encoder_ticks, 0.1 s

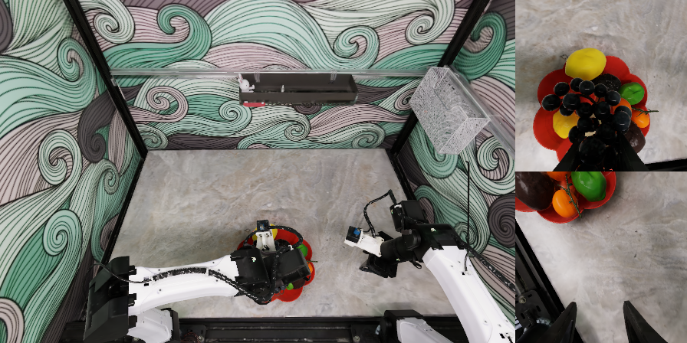R joints 1 59 50 -71 -19 -62, 176 -246 145, 18 33 -93, 90 -43 2, 51. L joints -73 84 64 -49 -32 -72, 174 21 162, 60 -15 -79, 1 -98 19, 35. Camera -119 59 883, 64 0 -76, 0 -100 0
2063,2717,2618,1244,1831,1343,51,1219,3002,2781,1486,1689,1231,35

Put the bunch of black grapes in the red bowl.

2051,2709,2618,1227,1823,1327,51,1206,2967,2768,1500,1690,1220,0
